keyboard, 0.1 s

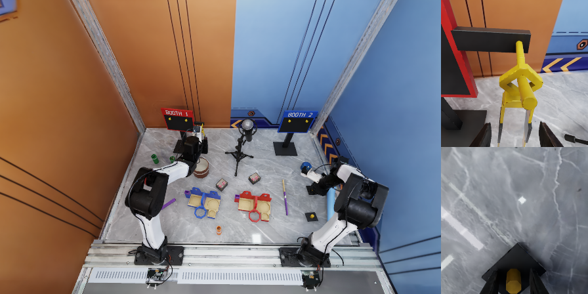R 474 869 421, -17 97 18, 70 -1 71, 30. L -104 729 643, 17 30 94, 99 -5 -16, 46. Camera 892, 0 78 63, 100 1 0

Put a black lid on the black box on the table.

R> x6 L> x1
